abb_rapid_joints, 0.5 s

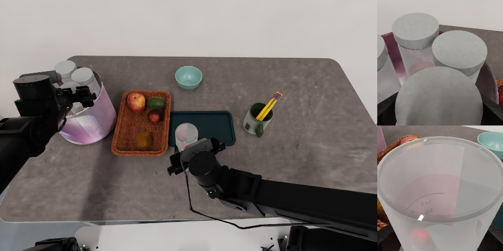R joints 61 82 41 12 34 17, 283 -11 160, 83 35 -43, 39 -92 0, 61. L joints 0 78 57 -8 -7 -4, 427 329 233, 86 14 -49, 16 -99 -1, 66. Camera 12 8 700, 53 -4 -85, -5 -100 2
T_ROB_R: MoveAbsJ [60.8,82.5,41.0,11.6,33.6,16.7], vmax, fine, tool0;
T_ROB_R: g_MoveTo 61.1;
T_ROB_L: MoveAbsJ [0.3,77.7,57.4,-7.8,-7.1,-4.1], vmax, fine, tool0;
T_ROB_L: g_MoveTo 65.6;

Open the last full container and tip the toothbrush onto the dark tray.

T_ROB_R: MoveAbsJ [60.9,82.6,41.4,11.1,34.2,17.1], vmax, fine, tool0;
T_ROB_R: g_MoveTo 19.7;
T_ROB_L: MoveAbsJ [-0.6,79.4,56.5,-5.9,-9.1,-5.3], vmax, fine, tool0;
T_ROB_L: g_MoveTo 81.1;
